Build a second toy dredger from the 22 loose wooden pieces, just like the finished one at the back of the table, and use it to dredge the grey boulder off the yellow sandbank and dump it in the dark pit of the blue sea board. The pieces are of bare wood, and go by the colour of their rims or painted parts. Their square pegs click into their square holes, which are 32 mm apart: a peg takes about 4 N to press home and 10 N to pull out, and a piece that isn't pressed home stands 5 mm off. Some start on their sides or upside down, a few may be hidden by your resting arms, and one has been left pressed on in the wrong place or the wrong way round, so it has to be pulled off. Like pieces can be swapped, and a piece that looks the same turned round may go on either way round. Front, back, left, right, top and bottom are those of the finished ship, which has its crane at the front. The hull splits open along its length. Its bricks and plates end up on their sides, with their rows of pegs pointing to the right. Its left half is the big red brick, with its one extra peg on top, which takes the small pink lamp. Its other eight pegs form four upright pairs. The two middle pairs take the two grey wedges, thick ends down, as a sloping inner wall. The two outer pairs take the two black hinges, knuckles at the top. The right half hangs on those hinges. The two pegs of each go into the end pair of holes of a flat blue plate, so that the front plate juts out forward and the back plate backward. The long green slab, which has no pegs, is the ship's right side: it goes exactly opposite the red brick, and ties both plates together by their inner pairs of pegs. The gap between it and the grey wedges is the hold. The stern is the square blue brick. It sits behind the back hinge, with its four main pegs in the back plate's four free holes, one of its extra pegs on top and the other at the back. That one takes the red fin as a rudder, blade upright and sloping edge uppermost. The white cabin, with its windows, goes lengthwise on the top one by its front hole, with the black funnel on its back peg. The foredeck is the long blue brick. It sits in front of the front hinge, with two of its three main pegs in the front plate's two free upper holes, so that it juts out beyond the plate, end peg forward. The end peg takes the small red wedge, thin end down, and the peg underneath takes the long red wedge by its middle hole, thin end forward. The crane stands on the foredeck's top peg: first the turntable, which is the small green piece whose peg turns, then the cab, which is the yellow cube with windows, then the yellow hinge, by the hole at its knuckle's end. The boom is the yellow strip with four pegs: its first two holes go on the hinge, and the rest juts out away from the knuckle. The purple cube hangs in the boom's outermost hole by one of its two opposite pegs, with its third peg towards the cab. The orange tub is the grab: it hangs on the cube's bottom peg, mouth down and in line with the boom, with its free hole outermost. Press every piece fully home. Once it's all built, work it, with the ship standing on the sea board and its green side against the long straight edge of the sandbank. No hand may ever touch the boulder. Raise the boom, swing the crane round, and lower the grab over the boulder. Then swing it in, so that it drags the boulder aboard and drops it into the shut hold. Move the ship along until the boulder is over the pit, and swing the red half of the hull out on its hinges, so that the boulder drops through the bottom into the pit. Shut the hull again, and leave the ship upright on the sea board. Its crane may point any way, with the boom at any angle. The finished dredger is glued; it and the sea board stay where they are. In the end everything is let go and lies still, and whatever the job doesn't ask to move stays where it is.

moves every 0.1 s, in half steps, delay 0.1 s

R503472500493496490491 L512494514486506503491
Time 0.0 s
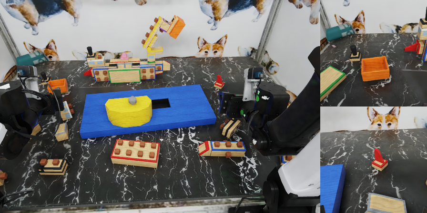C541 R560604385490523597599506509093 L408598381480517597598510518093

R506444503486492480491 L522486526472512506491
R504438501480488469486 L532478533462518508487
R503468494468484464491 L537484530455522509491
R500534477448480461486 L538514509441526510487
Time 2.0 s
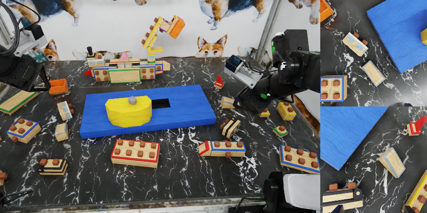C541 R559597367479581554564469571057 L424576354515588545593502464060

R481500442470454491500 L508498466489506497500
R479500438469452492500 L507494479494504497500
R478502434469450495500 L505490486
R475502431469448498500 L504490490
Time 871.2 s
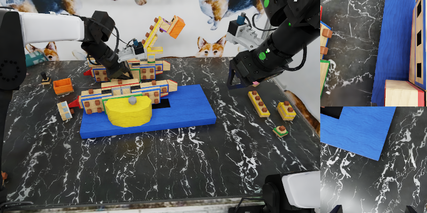C541 R548575358479589541589500546059 L475605407552582525528512405000

L520522453484504499500
L520524447482504499500
L522526443479504499500
L522528446479504499500
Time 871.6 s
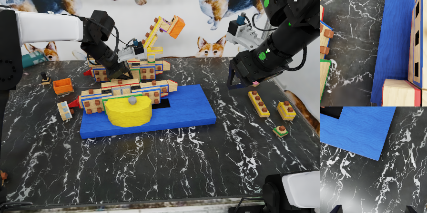C541 R548575358479589541589500546059 L475604406552581527528514405000

L522530446479506499500
L522532449477506498500
L522532449476506499500
L522532449476506499500
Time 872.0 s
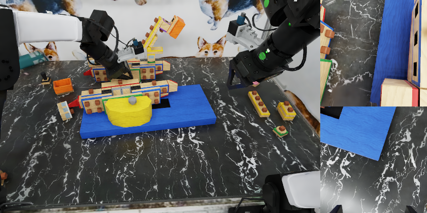C541 R548575358479589541589500546059 L475604406551581528528514405000

L522532449476506499500
L522532449476506499500
L522532449476506499500
L522532449476506499500
L522534446476506499500
L523538442476506499500
L524540437476506499500
L523542433476506499500
L524546432473506499500
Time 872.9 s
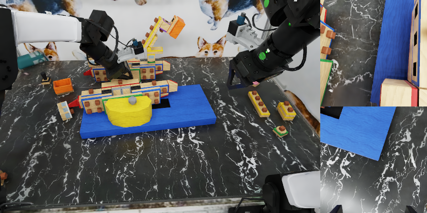C541 R548575358479589541589500546059 L475604405552580530529517406000

L524550426470506499500
L524552423469506501500
L524556420469508501500
L523556422466508501500
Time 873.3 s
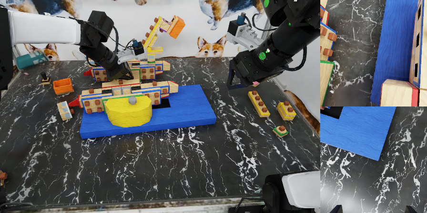C541 R548575358479589541589500546059 L476603405552579532529519406000

L520556425465508502500
L518558426462508502500
L518558426463508503500
L518558426463508503500
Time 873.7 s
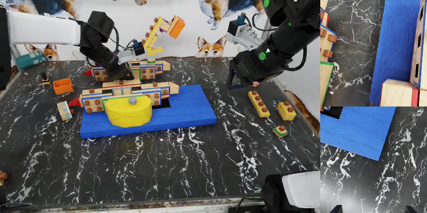C541 R548575358479589541589500546059 L476603404553579533529519406000

L517558428463508503500
L517558428463508503500
L517558428463508503500
R527508512497502494500 L513550438463508503500
R554514524493504490500 L512544447463508503500
R567520531491504486500 L509540456465508502500
R570526528490500487500 L508538469466506501500
R567530523490496487500 L507534493475506500500
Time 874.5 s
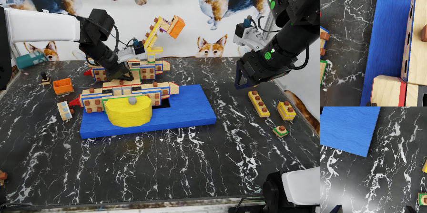C541 R557579362485592537591498542059 L476602401552582525528511405000

R571534521491496489500 L504528513483504500500
R571540519490494490500 L502522521487504499500
R571544516491492492500 L501516528491504497500
R570548511490492493500 L498510537496504496500
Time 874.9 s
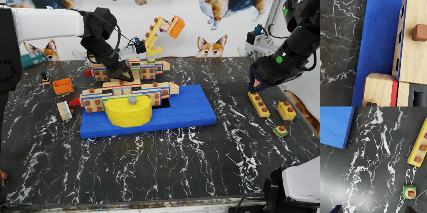C541 R571585365491595531592495540059 L476602401551584517526504404000

R568554504490492496500 L499502535
R568558499489492497500 L503496528
R565560496490492499500 L507494521
R562562490490492499500 L509486520
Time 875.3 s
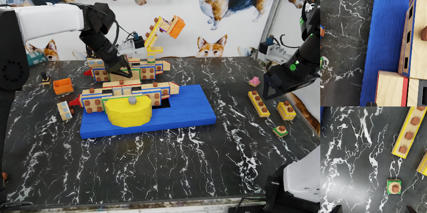C541 R583593365494596526592495539059 L475598403551584517526504404000

R559564485490492502500 L509484520
R555560483490494502500 L509484520
R537546488494492503500 L507496518
R525542488494492503500 L506510517
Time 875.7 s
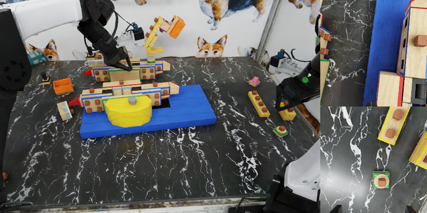C541 R592600363494597522592497539059 L475592404551584518526504404000

R518538487496492504500 L506520517
R518540484494496506500 L507522521
R514540486494496506500 L507520524
R510534487494496506500 L509518525503502494500
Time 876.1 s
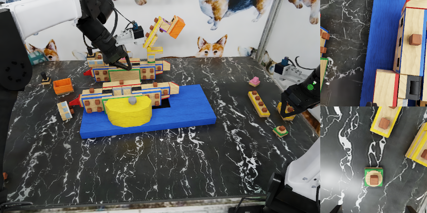C541 R596605361495598520591497541059 L475592402551585516526502403000

R505530489496496507500 L509516525504502496500
R505528489496498507500 L509516525504502496500
R504528487496498507500 L510516527504502496500
R503528486494498506500 L509516528504502496500
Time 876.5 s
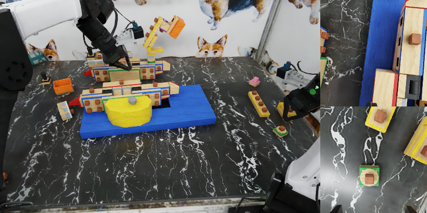C541 R598607361495598520591497541059 L475592402550585515526502403000

R500526486494498506500 L509516528506502494500
R498522487496498507500 L509518528504502496500
R497518489496498507500 L510520527504502496500
R494516489496498507500 L510520527504502496500
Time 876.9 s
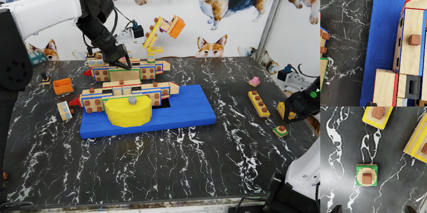C541 R599608360495598520591497541059 L475591402551585516526502403000

R491516489494498509500 L510520527504502496500
R491516489494498509500 L510520527504502496500
R491516489494498509500 L509520528504502496500
R491514489496498507500 L509520528504502496500
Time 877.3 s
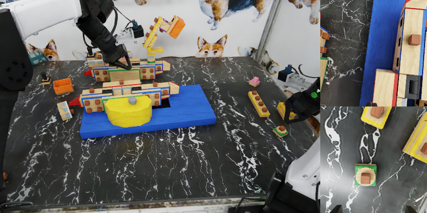C541 R599609360494598520591497541059 L475591402551585516526502403000

R491512489496498507500 L510520527504502496500
R491512489496500507500 L509520528504502496500
R491512489496500507500 L510520527504502496500
R491512489496500507500 L509520528504502496500
R491512489496500507500 L510520527504502496500
R491512489496500507500 L510520527504502496500
R493512490496500507500 L509520528504502496500
R494508494496498504500 L509520528504502496500
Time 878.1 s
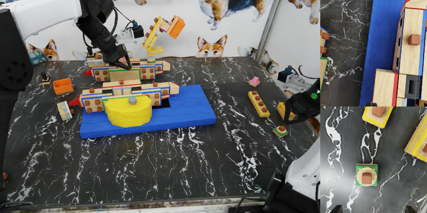C541 R599610360493598519591498541059 L475591402551585515526502403000

R494506494 L509520528504502496500
R496504496 L509520528504502496500
R496502496 L509520528506502494500
R496502496 L509518522504500496500
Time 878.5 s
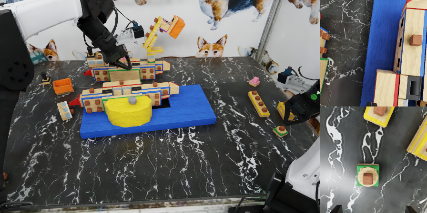C541 R599610360493598519591499542059 L476593403551585515526502403000

R496502496 L506508517504500496500
R496502496 L504502513
R496502496 L503504511
R496502496 L504504510
